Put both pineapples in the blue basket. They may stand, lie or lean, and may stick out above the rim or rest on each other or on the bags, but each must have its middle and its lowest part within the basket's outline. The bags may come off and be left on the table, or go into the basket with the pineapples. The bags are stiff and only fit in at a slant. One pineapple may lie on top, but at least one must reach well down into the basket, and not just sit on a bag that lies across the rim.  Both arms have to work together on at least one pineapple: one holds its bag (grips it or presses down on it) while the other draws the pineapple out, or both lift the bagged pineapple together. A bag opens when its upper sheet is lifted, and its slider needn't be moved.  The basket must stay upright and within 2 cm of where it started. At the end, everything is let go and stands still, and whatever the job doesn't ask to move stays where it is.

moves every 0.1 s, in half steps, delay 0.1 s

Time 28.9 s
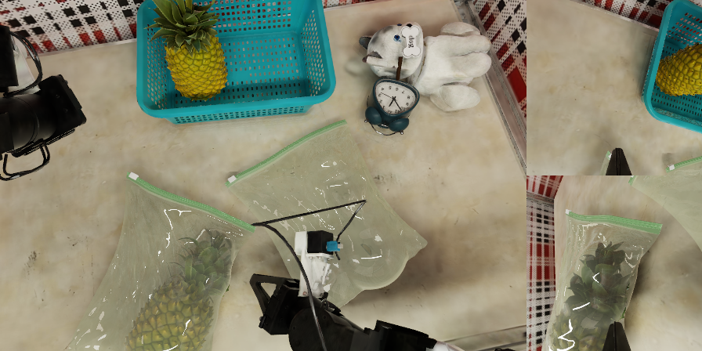C571 R493667267433553552562579500000 L429637325499583556591477536000

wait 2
R498530500497498496500 L500500500498498498500
R494560503495496495500 L500500500496494499500
R492578503495494493500 L500500500495494497500
R485580509495494495500 L500498498493490497500
R476572514498494498500 L499498494491490495500
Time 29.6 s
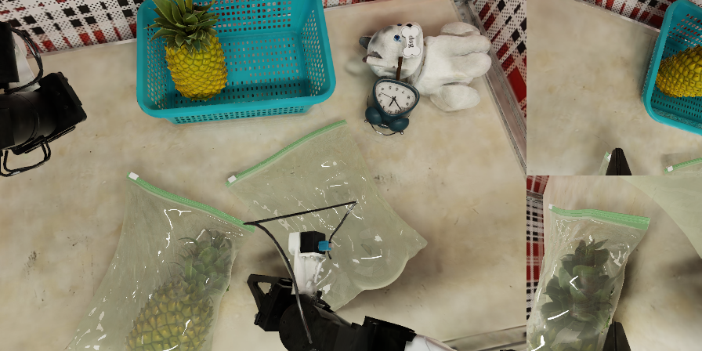C571 R492675268435556551565576498000 L429637326499583555590476537000

R463552522498494502500 L501498494491488495500
R452534528501494506500 L498502490489486496500
R450502528502496512500 L498504488489486496500
R457490521502496512500 L498506490487486496500
R469472509501500518500 L498506490488486498500
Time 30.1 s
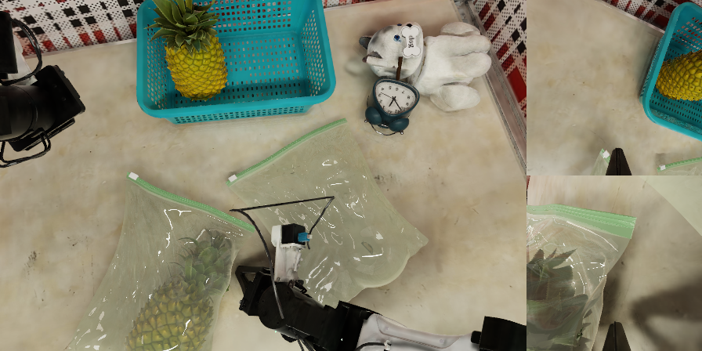C571 R486685273435557550565576498000 L429636326499586552586474544000

R478464502500502522500 L498504490488484498500
R486456488497506529500 L498506486488484498500
R489444480492510536500 L498504486488484498500
R488430465489516542500 L496504487486484498500
R485416456485518547500 L496504488486484498500
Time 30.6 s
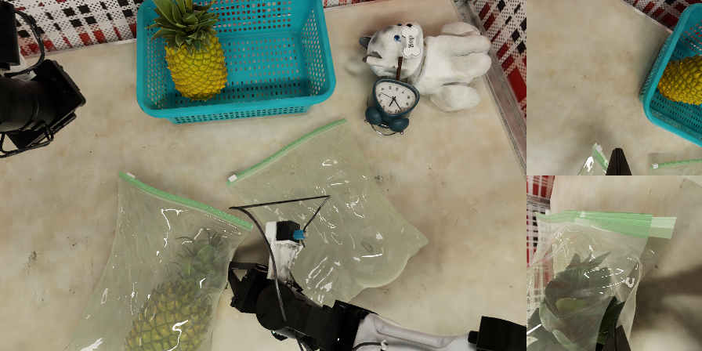C571 R482679273429549551554584495000 L429636326498588547581474552000

R480412451485518543500 L496508487486486498500
R482418450483518535500 L497510482486486500500
R490438463486516525500 L497508482488490500500
R488446462486514514500 L497506484488490500500
R487450456487514508500 L497506484488490500500
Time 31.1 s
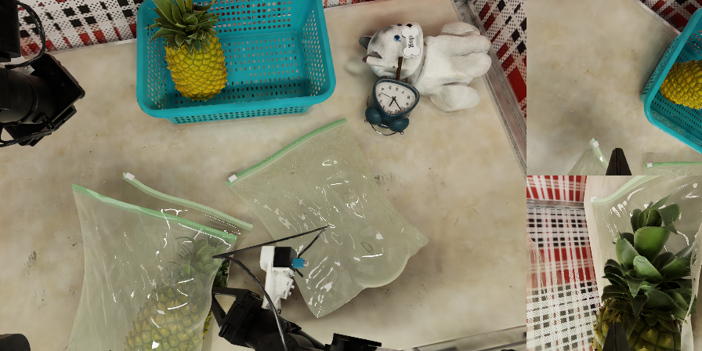C571 R476664263423536553534593486000 L429636326498590543577474559000

R488456453489512506500 L498508486488490500500
R487458445490510502500 L501514480486488500500
R489466445491510495500 L502518475486486500500
R493474455495508493500 L504518475488488500500
R495478456495508495500 L507526468486486500500
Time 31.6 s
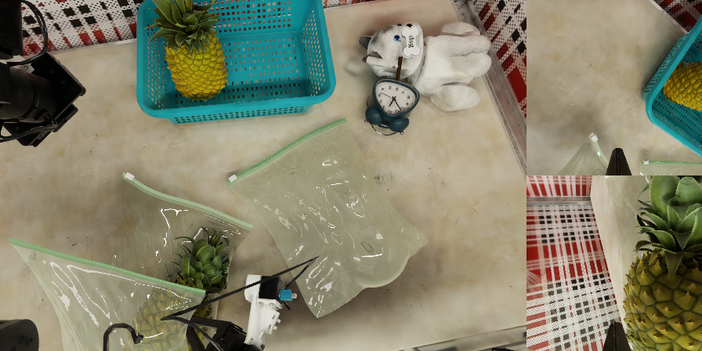C571 R469655251423535553529594480000 L430637325498592539573475564000

R499486460497508492500 L511534458484484499500
R516492489489502482515 L518536446486480498500
R532500519481496473515 L523524442491478497500
R550510545476492463526 L523508442497476496500
R555516550471486458516 L524502447499474496500
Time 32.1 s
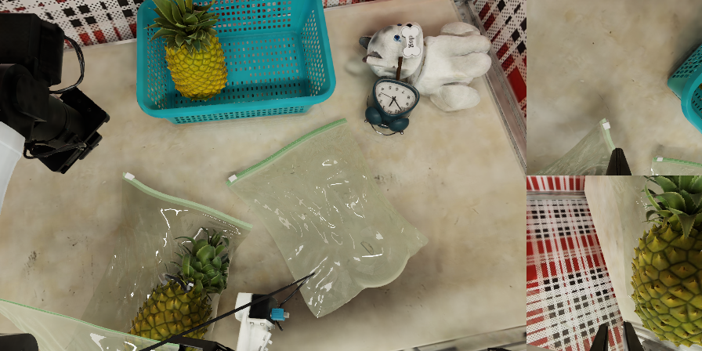C571 R469651248426543552535590476017 L434650317498597523566484574000

R551528536466480455524 L522510450499474496500
R547540527466476453516 L522522446495474497500
R546548523466472451525 L523528442493474495500
R544554519466470451517 L525526443493474495500
R535560517466472453526 L524520447495474495500
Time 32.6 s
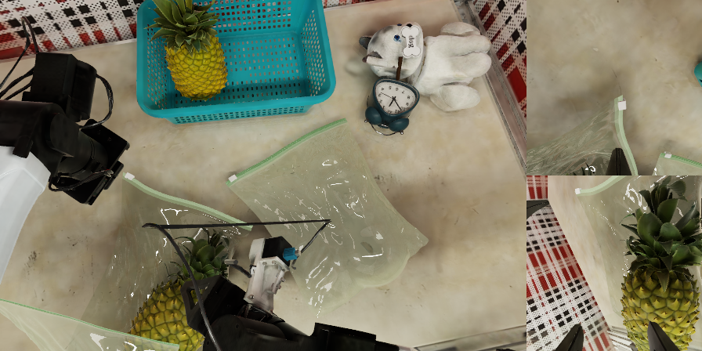C571 R475650262434565539553576463056 L440658307499599516554487583000

R532568509468472455517 L523512454497478494500
R530564499471476460509 L519506458499480494500
R529548489477480469500 L512496472501486496500
R524536488482482475518 L510494474501488496500
R521530492482486479518 L510492474500490498500
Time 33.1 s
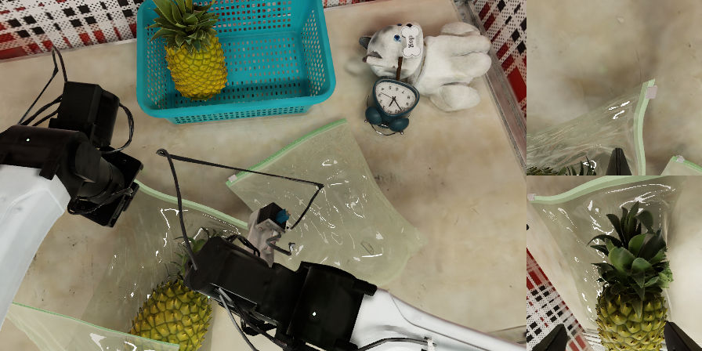C571 R478657268446581522570558459081 L444665300500599512545490589000

R518530499485488480510 L511496470498492498500
R520530501485490482500 L511494470498492498500
R520528497487490482500 L509494470498492498500
R519526495487490482500 L507492470500492498500
R518524497487490484500 L505492471500494498500
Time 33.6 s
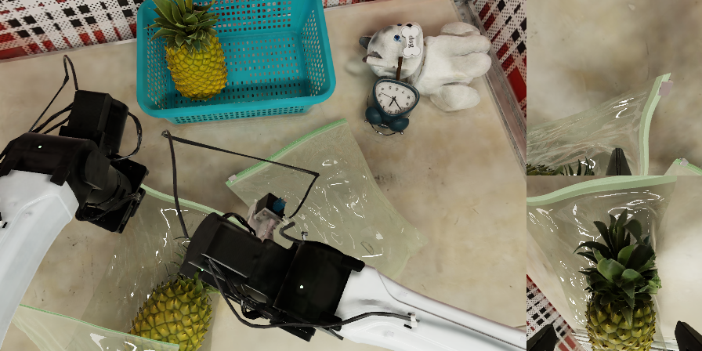C571 R480659270451586515576550459094 L446667298500600510540491591000

R518524497488492486500 L506490473500496498500
R517522493490494487500 L504486477
R514518490492494489500 L503484481
R512516486492496491500 L501482482
R512514488493496493500 L501480482
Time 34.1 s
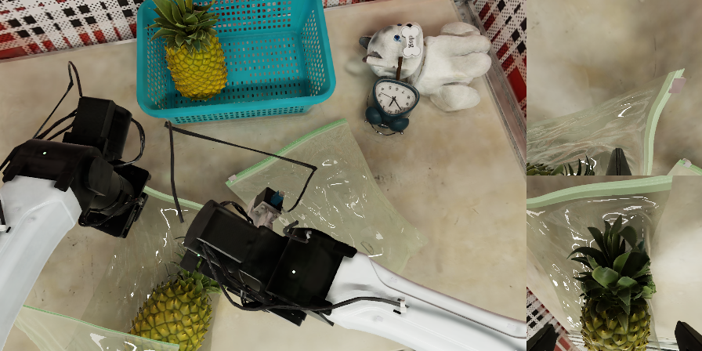C571 R480661271454588512578547459094 L446669296501600509538491592000

R510516488493496493500 L499482482
R509514490495498493500 L499482482
R507510493495498495500 L499484482
R506504497 L500490486
L500500488
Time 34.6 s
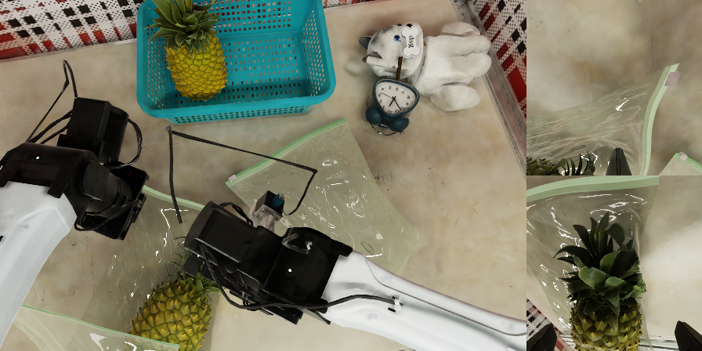C571 R482663269457590508581542459094 L446666295501599511538489592000

L499506492
R498496502 L497506494
L497504496
hold
hold
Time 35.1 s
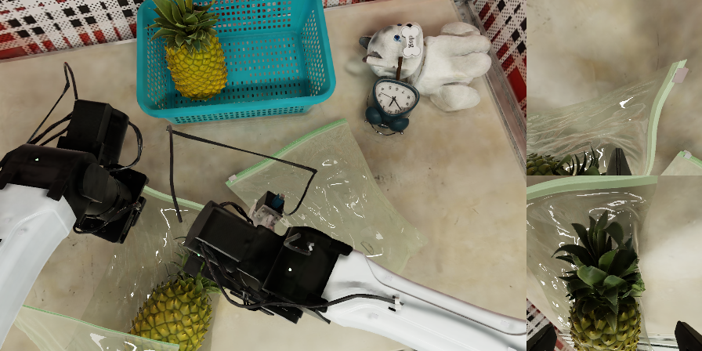C571 R482662269457590508581542459094 L447666294501600510538491592000

hold
R485520505 L501532504
R471542509502504500500 L501562504500502500500
R469544509 L499562508
R463554512 L501570518
R462550512503506504500 L504574526506504499500
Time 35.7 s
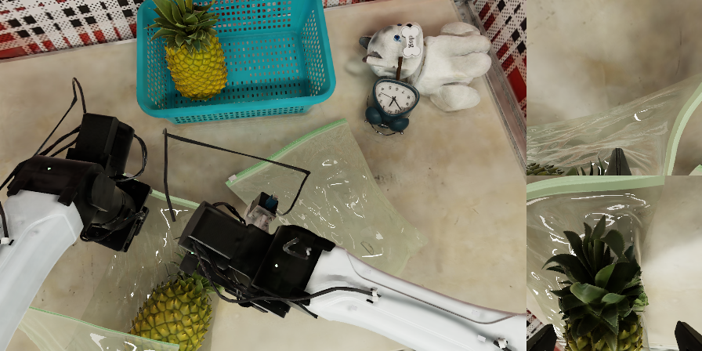C571 R480668270458591507581541458094 L446672292501600507538493592000

R465540510503504504500 L504568522
R467542507503504504492 L503568520
R468536505505504503492 L504558522506504499500
R468536505505504503495 L503556520506504499500
R474530504 L503548516
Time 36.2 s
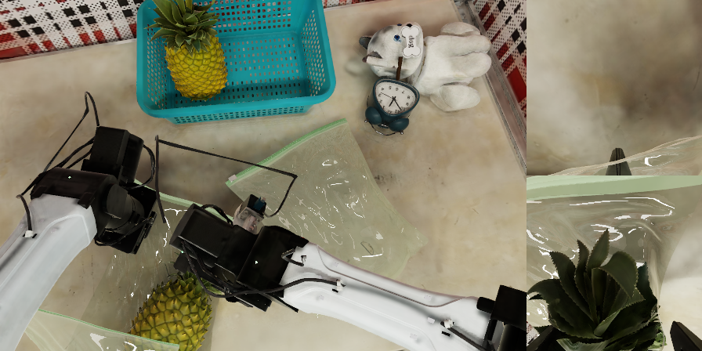C571 R475676272458590507581541458086 L446683292501600508538492592000

R478526504503504504493 L503542516
R481522505503504504493 L503536516
R480520503 L502536514
R484524503 L500536510
R484524501 L499536508
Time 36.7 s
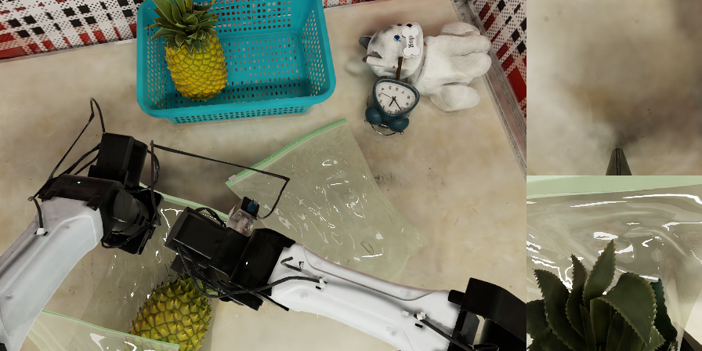C571 R472681273457590508580542458080 L447688293501600510538491592000

R484522501 L499534508
R484518499 L501532508
R486512498 L501532508
R488508498 L501532508
R490504500 L501530508
